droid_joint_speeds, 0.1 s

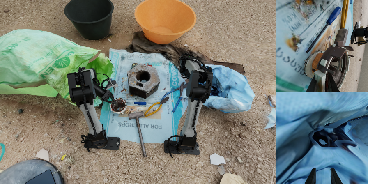R joints -3 134 105 -71 57 93, 411 -391 76, -13 -83 -54, -99 7 13, 24. L joints 17 116 69 -83 39 63, 240 190 54, -29 -75 -60, -39 -48 79, 17. Camera -159 35 894, 50 1 -87, 6 -100 2

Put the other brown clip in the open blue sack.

[0.40, -0.43, -0.26, -0.06, -0.08, -0.26, 0.74, 0.00, 0.00, 0.00, 0.00, 0.00, 0.00, 0.89]
